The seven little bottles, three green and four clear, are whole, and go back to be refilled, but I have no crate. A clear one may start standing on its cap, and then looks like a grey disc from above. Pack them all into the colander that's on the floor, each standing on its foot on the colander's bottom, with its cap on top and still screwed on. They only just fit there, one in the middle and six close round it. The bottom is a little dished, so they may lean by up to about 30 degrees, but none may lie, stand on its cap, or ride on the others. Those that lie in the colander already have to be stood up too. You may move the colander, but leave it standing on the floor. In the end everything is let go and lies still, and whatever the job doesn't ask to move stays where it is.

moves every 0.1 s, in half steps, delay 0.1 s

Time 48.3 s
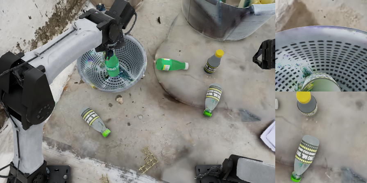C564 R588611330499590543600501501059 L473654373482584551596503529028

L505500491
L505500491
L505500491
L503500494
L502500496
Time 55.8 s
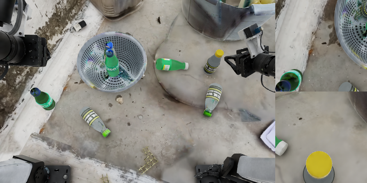C564 R583645357461564566585499552052 L436609328500588547600501499059

R484544538
R490534535
R489528531
R493524523
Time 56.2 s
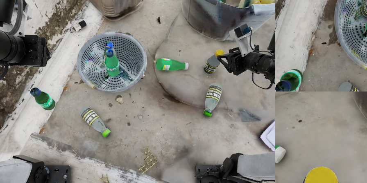C564 R581649361461565566586499552052 L436609328500588547600501499059

R492524519
R492526517
R490528519
R488530517
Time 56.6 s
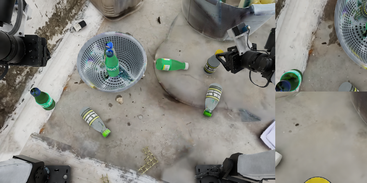C564 R580650363461564566586499551052 L436609328500588547600501499059

R490528515
R492524515
R493522511496500500495
R495522509496500500495
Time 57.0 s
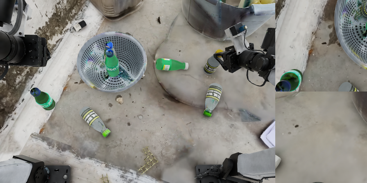C564 R579652365461564566586499551051 L436609328500588547600501499059

R495518509496500500490
R495516509498500500490
R495516509498500500490
R495516509498500500490
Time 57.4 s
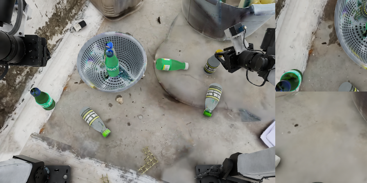C564 R579653365461564566586499551037 L436609328500588547600501499059

R495514507496500500490
R498506504498500500490
R500502502500500500490
R500502502500500500490
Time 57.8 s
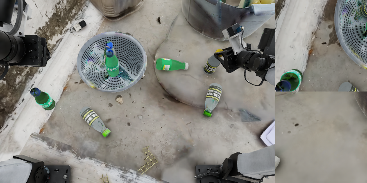C564 R578654366461565565586500551028 L436609328500588547600501499059

R500502502500500500495
R500502500500500500495
R500502500500500500495
R500502500500500500505
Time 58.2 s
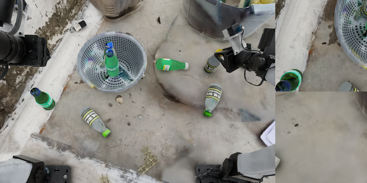C564 R578654366461565566586500551028 L436609328500588547600501499059

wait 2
R500478500
R500454500
R492428501
R480408502502496500500
R458406501502492500500
R439410499502490500500
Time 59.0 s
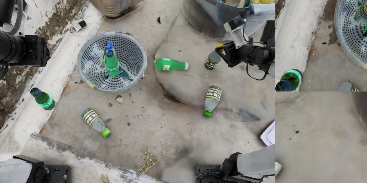C564 R577648368461566565585500552028 L436609328500588547600501499059

R427420498500490500500
R423428499500490500500
R425432498500492500500
R428438500502492502500
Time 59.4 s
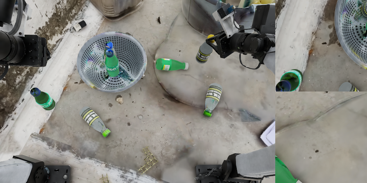C564 R564638370456566561581499559028 L436609328499588547600501499059

R428444500500492502500
R426450502500492502500
R426454502500492500500
R424458501498492500500
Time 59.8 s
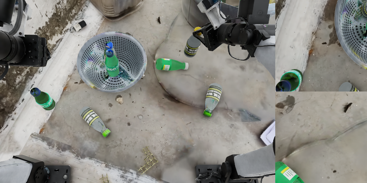C564 R549630371451565559576498565028 L436609328499588547600501499059

R426458500498492500500
R426456500498492502500
R427458498500492502500
R427458494500492502500
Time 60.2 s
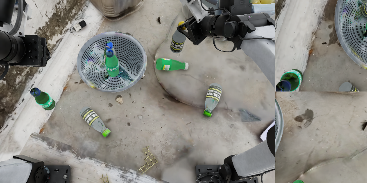C564 R537626372448565555571498570028 L436609328499588547600501499059

R425460494500490502500
R423458495500490502500
R423460495500490502500
R424464491500490502500
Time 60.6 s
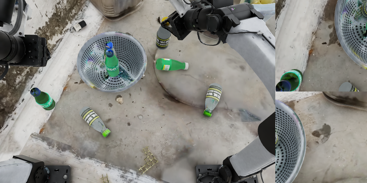C564 R521621372443564551565497576028 L436609328499588547600501499059

R424468489500490502500
R422472489500490502500
R422482491500490502500
R423492493500490502500
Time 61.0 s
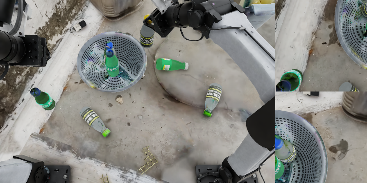C564 R506619371439564547559497581028 L436609328499588547600501499059

R429512496498490500500
R436524501500490500500
R462512504
R473512509504496502500
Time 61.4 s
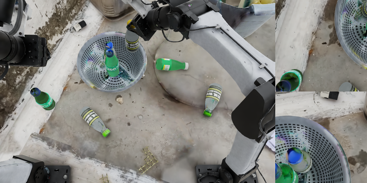C564 R495627370437567540553500585028 L436609328499588547600501499059

R477504513508496503500
R475506513508496503500
R479508510506494503500
R485512508506496501500
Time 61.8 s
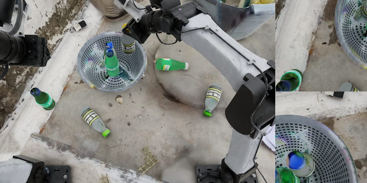C564 R492630371437567540552499585028 L436609328499588547600501499059

R489508507506496501500
R489508505506494501500
R490510503504494502500
R490512501504494500500
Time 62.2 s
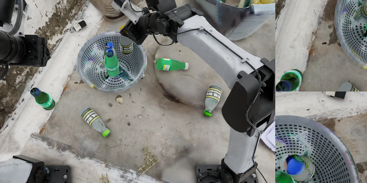C564 R490633373436566539551498586028 L436609328499588547600501499059

R490512499504494502500
R490510499504494502500
R492508499
R494502499
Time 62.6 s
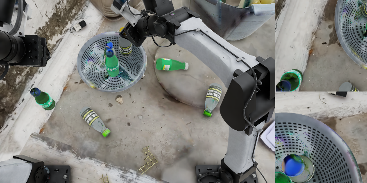C564 R489636373436566539550498586028 L436609328499588547600501499059

R496498498
R496494498
R496494496
R496496496
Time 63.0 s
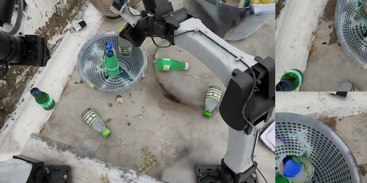C564 R489636373436566539550497586028 L436609328499588547600501499059

R496496496
R498496496
R498494496
R498494496
R498492498
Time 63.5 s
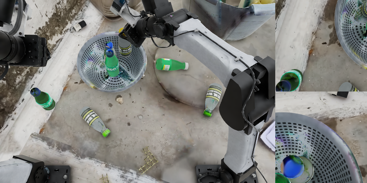C564 R489636373436566539549497587028 L436609328499588547600501499059

R500494498
R500494498
R500494500
R502494500
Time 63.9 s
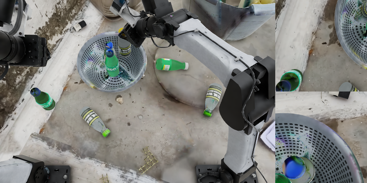C564 R489636373435566538549497587028 L436609328499588547600501499059

R502496500
R502494500
R502496500
R502496500
R502496500
R500496500
R502496500
R502496500
R500496500
R502496500
hold
R500502498
R498508498
R498510498
R496508498
R494508499
R494506499
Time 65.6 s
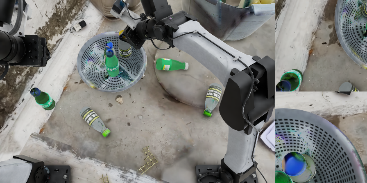C564 R489639372435566538549498587028 L436609328499588547600501499059

R494506499
R494506499
R494504501
R494504499
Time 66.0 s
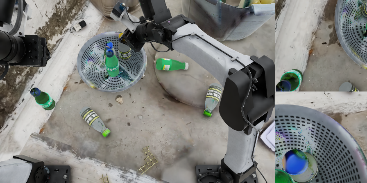C564 R489642371435567537548498588028 L436609328499588547600501499059

R492504501
R494506501
R494506501
R494508501
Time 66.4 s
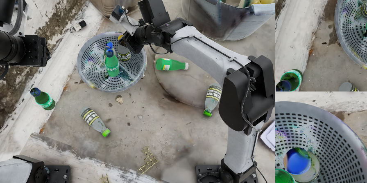C564 R488644371435566537548498588028 L436609328499588547600501499059

R496506502
R496508500
R496508502
R496510502
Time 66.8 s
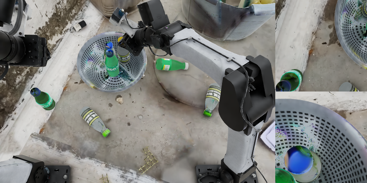C564 R487646370435566537547497588028 L436609328499588547600501499059

R494510503
R494512503
R496512502
R496516502
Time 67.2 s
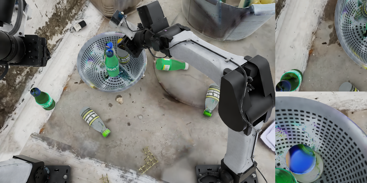C564 R487647370434566537547497588028 L436609328499588547600501499059

R496516502
R496514504
R496516504
R496520504
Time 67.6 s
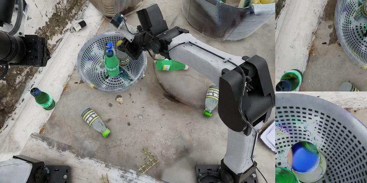C564 R486649369434565537547497588028 L436609328499588547600501499059

R496522504500506498500
R496524504498506498500
R496526504
R498530504498506498500
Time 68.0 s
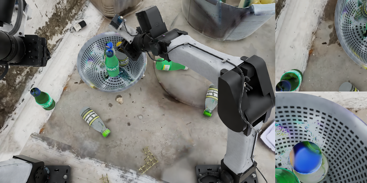C564 R486650369433565538547497588028 L436609328499588547600501499059

R500528504498506496500
R499524506498504496500
R499520506
R499520506
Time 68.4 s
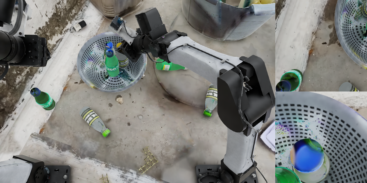C564 R486651369434565538547497588028 L436609328499588547600501499059

R499520506
R499520506
R499518506
R500514504
R500506502
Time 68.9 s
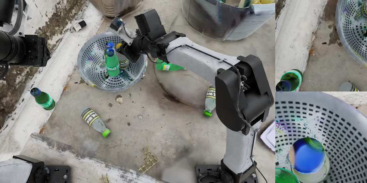C564 R486653369435565538548497588028 L436609328499588547600501499059

R500506502
R500506500
R502506500
R502506498
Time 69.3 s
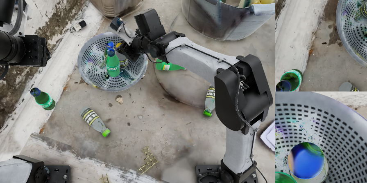C564 R485653370434565538548497588028 L436609328499588547600501499059

R502506498
R502504498
R502506498
R502506498
R502506498
R502504498
R502504498
R504504498
R504504498
R502504498
R504504498
R504504498
R502504498500500500514
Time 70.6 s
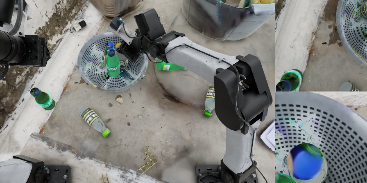C564 R485653370434565538548497588028 L436609328499588547600501499059

R502504498500500500514
R502502498500500500509
R500494502
R498488504
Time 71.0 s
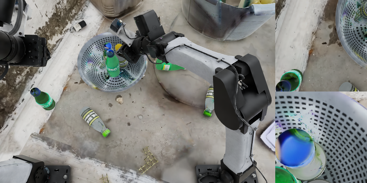C564 R486655369436568537548498587041 L436609328499588547600501499059

R496486504504500504500
R506464499504500504500
R513442494506500503500
R523420489504500504500
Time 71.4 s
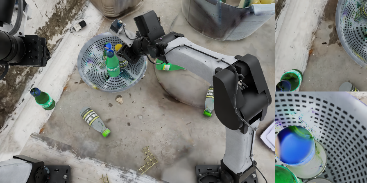C564 R486656369436568536548499587041 L436609328499588547600501499059

R528396483506500503500
R538388484501508508507
R549392488495516509507
R552414496487524510500
